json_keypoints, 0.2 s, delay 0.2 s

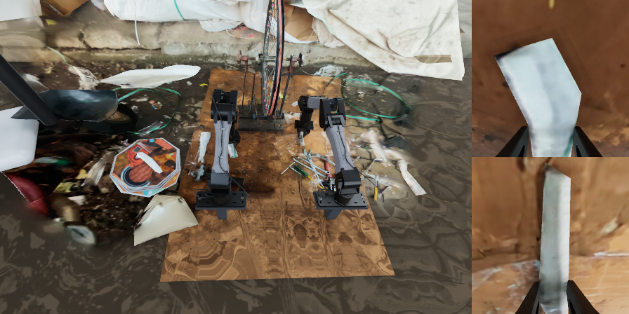R 500 -198 18, -1 -2 -100, -12 -99 2, 27. L 395 219 37, 2 -1 -100, 33 -94 1, 46. Camera -496 191 1057, 62 0 -78, 0 -100 0
{"right": {"points": [501.3, -196.3, 138.0, 502.6, -174.9, 17.6, 496.8, -221.8, 18.5]}, "left": {"points": [392.3, 219.7, 157.2, 405.6, 187.6, 37.7, 383.9, 249.9, 36.8]}}

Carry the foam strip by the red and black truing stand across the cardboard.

{"right": {"points": [502.4, -195.5, 177.2, 503.9, -176.2, 56.8, 498.6, -218.4, 57.5]}, "left": {"points": [393.0, 219.8, 177.7, 403.8, 189.0, 58.2, 383.7, 247.3, 57.3]}}
